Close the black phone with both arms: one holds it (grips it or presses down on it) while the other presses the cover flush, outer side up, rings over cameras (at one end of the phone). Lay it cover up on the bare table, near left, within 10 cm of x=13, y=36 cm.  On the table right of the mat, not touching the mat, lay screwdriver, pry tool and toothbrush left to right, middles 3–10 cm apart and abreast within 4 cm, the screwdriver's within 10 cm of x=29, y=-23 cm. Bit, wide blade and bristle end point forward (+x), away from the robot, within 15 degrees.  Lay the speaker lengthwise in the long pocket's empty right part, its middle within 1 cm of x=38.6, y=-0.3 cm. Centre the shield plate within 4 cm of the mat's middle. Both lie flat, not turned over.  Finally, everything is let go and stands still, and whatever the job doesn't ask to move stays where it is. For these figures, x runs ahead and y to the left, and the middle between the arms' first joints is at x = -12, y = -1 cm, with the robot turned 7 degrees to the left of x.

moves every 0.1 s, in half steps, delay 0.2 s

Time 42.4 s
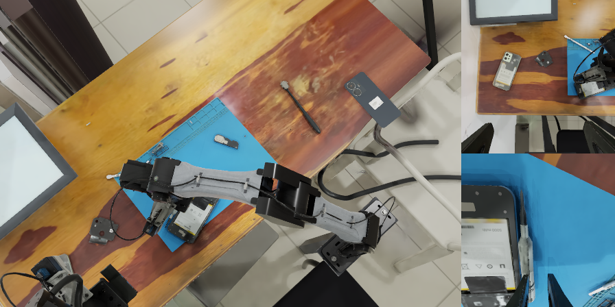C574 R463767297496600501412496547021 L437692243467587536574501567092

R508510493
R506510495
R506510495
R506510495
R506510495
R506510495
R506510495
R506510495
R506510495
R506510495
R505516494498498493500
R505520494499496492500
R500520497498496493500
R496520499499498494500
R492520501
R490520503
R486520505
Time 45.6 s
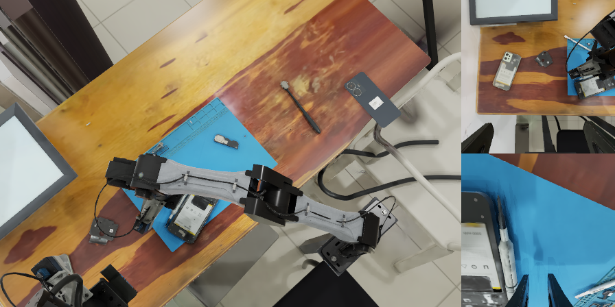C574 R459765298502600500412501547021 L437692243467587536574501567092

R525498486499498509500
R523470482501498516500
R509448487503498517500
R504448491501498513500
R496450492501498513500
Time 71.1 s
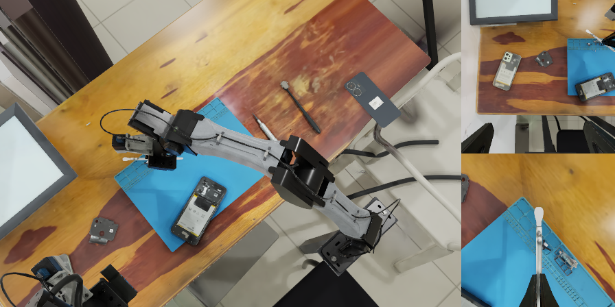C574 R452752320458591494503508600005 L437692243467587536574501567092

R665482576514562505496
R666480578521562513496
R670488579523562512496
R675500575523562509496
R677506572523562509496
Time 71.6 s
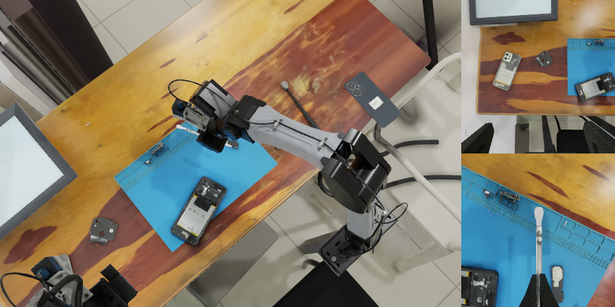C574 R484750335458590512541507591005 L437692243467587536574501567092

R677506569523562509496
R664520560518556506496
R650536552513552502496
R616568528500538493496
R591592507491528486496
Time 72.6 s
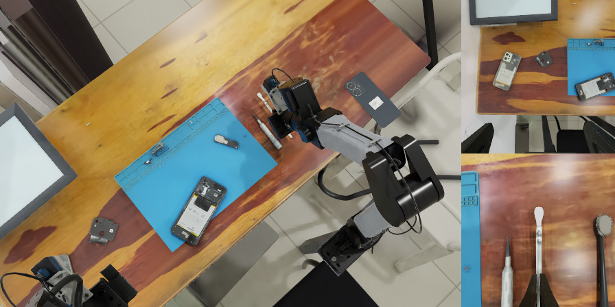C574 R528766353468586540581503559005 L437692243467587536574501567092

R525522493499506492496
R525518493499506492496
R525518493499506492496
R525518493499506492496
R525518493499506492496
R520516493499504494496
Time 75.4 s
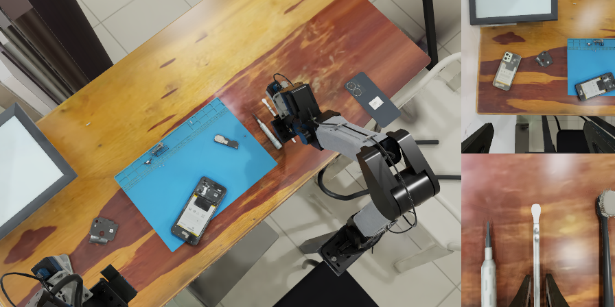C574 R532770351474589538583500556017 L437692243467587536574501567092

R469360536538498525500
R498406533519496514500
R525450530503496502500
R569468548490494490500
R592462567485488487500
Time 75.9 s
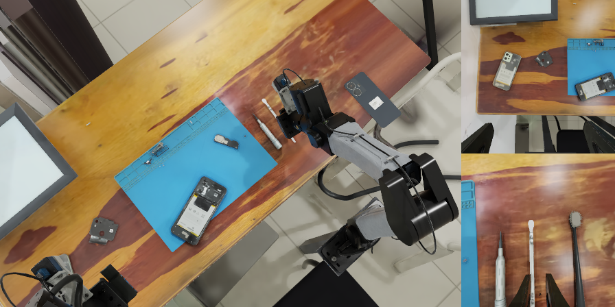C574 R535758353473584547584498554017 L437692243467587536574501567092

R613464580482484484500
R619470584483478483500
R621474588485474484500
R625476591487474483500
R621478593492474484500
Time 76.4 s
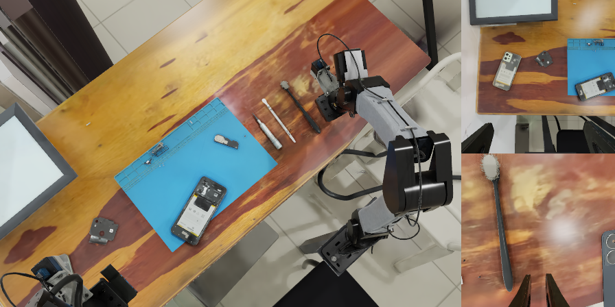C574 R565761359491597522586497551017 L437692243467587536574501567092

R619482592495476484500
R590488580499478487500
R567496568503482490500
R528494550508484493500
R507492542511488498500
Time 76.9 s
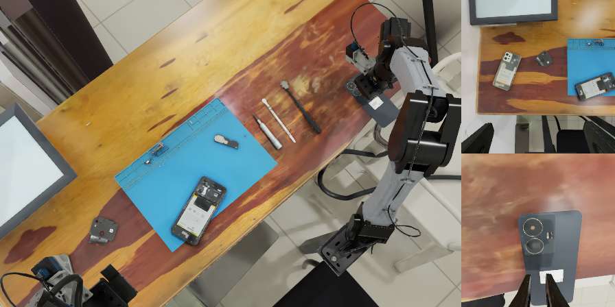C574 R591764370500600505582497557017 L437692243467587536574501567092

R496484536512492501500
R493480537513494502500
R492480539513496502500
R492480539515496503500
R492478539515496503500
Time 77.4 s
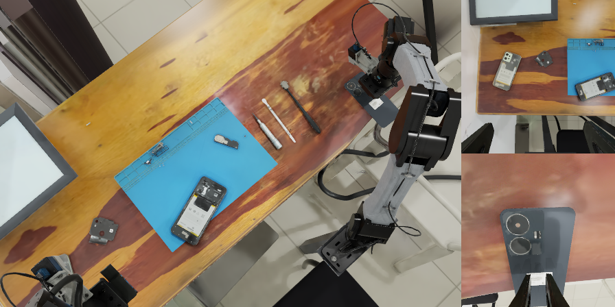C574 R594766370503600502580497561017 L437692243467587536574501567092

R492480539515496503500
R494480532512496504500
R491486523508498503500
R491492513505498504500
R491498506
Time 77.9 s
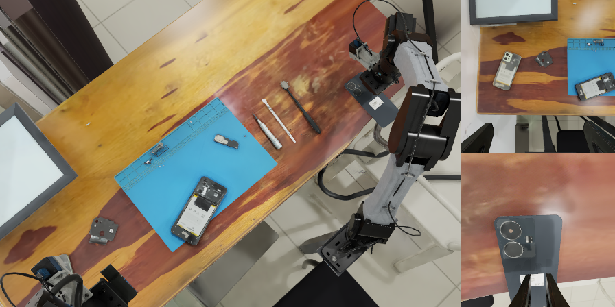C574 R595764374503600506579493561017 L437692243467587536574501567092

R493500502
R494500501
hold
hold
hold
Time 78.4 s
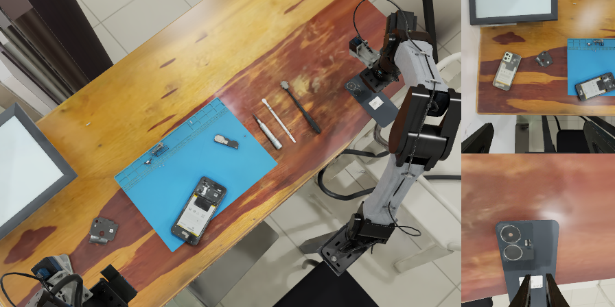C574 R594763375502600508579494561017 L437692243467587536574501567092

R500500500500500500540
R500500500500500500540
R500500500500500500540
R500500500500500500533
R500500500500500500521
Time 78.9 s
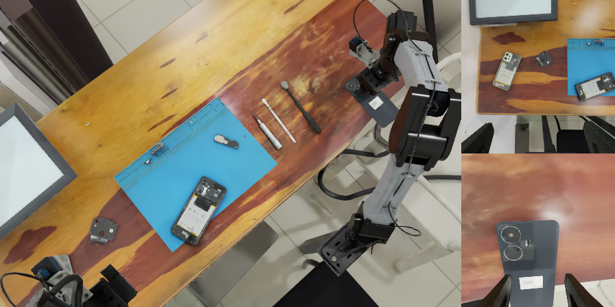C574 R594763375502600508579494561063 L437692243467587536574501567092

R500500500500500500505
hold
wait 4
R499512494497500500500
R497524490493498502500
R496538485489498502500
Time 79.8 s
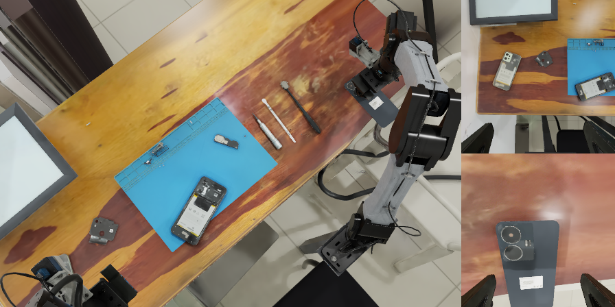C574 R594763375502600508579494561089 L437692243467587536574501567092

R497546480486498502500
R497540480486498502500
R497532480489498502500
R497524483492500501500
R498520486492500501500
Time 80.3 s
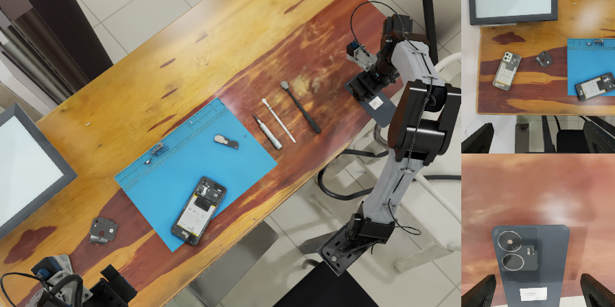C574 R594769374501600503579498562089 L437692243467587536574501567092

R498516486492500501500
R498514486494500501500
R498508489
R498506489
R498506489
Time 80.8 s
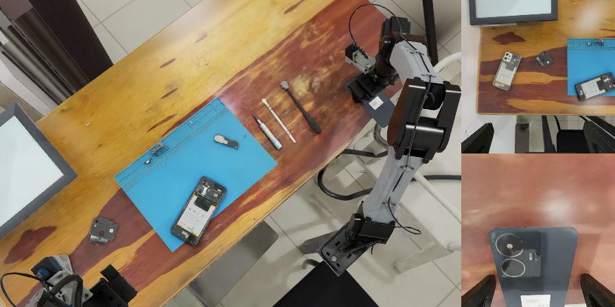C574 R593771373500600501579499562089 L437692243467587536574501567092

R498506489
R498506489
R499504492
R499504492
R499504492497500500470
R499504492497500500470
R502504494497500498486
R502504494497500498488
R502504494497500498488
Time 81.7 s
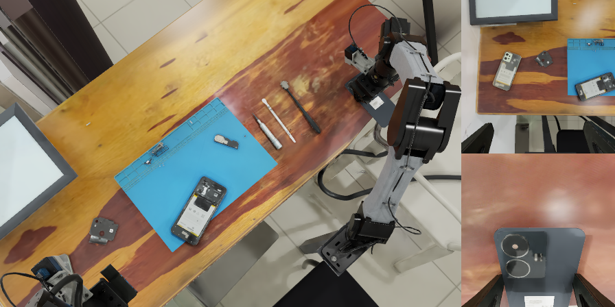C574 R593771373499600500578500562073 L437692243467587536574501567092

R502504494498500499488
R504504495
R502504494
R504456508511500495490
R506408519525500493490
R507368525533500492490
R508338530539500491490
R498380516526502494490
R490430507512504497490
R454456481504514501490
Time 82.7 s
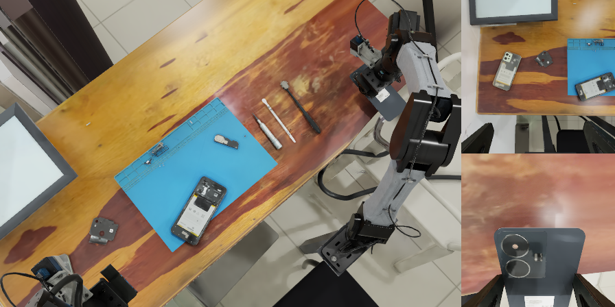C574 R593757374501599512578492562073 L437692243467587536574501567092

R422456458503526502490
R389464429501538506490
R378472413498546506490
R373486405494554505490
R375494404491560506490
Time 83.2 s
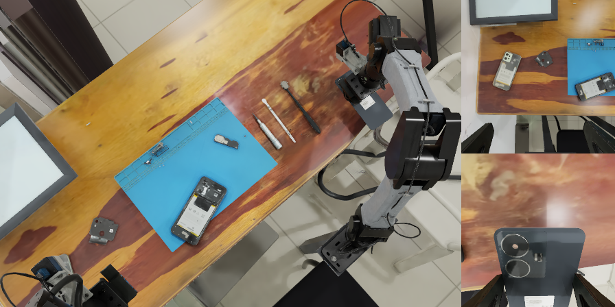C574 R578753364499600509583496556073 L437692243467587536574501567092

R375494407495562504490
R376490412498564503490
R375488414499566502490
R375490414499568502490
R376492412499568502490
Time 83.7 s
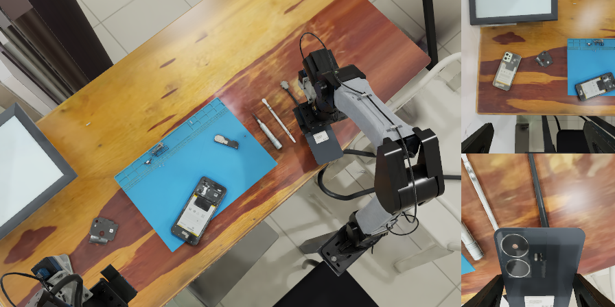C574 R550756343499600501594501534073 L437692243467587536574501567092

R376492412500570500490
R375494414500570500490
R371498416498570499490
R365494424500570500490
R358486426503570502490
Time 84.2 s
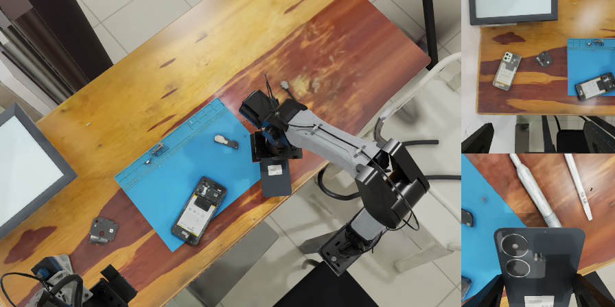C574 R523758321501600498600499505073 L437692243467587536574501567092

R357482425506568505490
R355482424506568505490
R371484433505562504490
R385484444505558504490
R417492464505546504490
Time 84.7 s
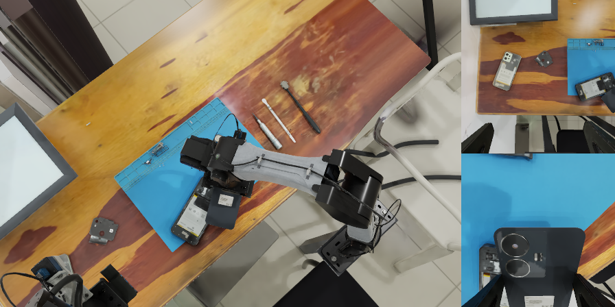C574 R495759302501600497596498474073 L437692243467587536574501567092

R441502479504534505490
R466504495505524504490
R476504502505516504490
R475494507505510506490
R478490506505506506490
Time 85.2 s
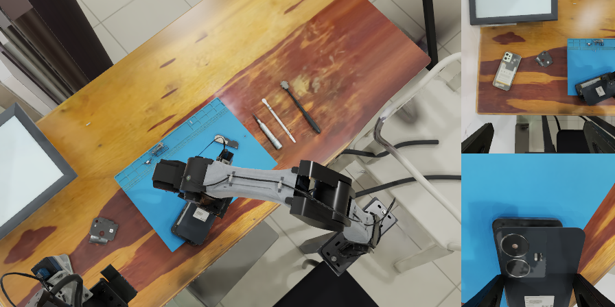C574 R485762294503600497589496454073 L437692243467587536574501567092

R481490506504504505490
R481490506504502505490
R481490506504502505490
R481490506504502505490
R481490506505502504490
R486492505
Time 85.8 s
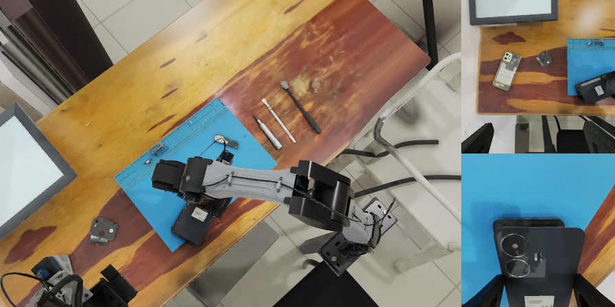C574 R484762295502600497588497452073 L437692243467587536574501567092

R495496504
hold
R502500504
hold
hold
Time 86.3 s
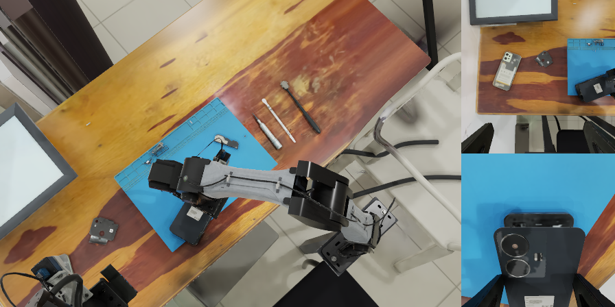C574 R481761295500600499587499451073 L437692243467587536574501567092

hold
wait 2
R502502497
R502506494
R502512497
R505520496
